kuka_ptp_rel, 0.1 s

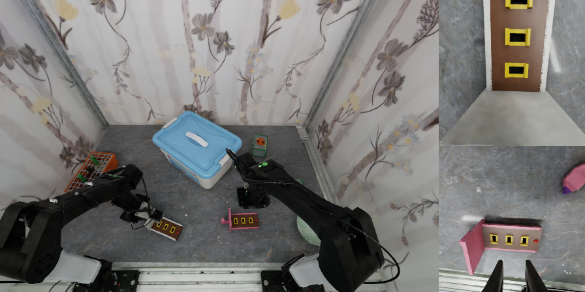R joints 29 86 63 -64 -2 25, 228 -173 108, 2 6 -100, 8 -100 -6, 24. L joints -12 88 46 -50 14 100, 211 222 32, -9 -23 -97, -93 36 0, 14. Camera -57 -60 803, 63 -1 -77, 0 -100 1

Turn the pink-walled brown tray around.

R: PTP_REL {A1 1.59, A2 0.58, A3 0.47, A4 -0.11, A5 0.20, A6 2.03}
R: GRIP(24.0)
L: PTP_REL {A1 0.00, A2 -0.04, A3 -0.03, A4 0.02, A5 0.00, A6 -0.05}
L: GRIP(0.0)
